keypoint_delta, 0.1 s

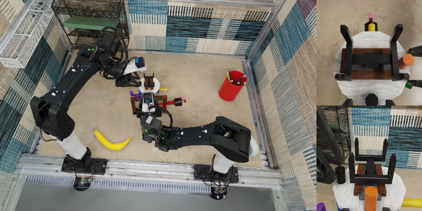R -27 698 443, -5 2 100, 100 -1 5, 30. L -77 677 502, 69 72 5, 5 2 -100, 31. Camera 946, 2 87 49, 100 -2 0

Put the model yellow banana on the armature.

R504492485496497499505499499 L489489499501498494501498503
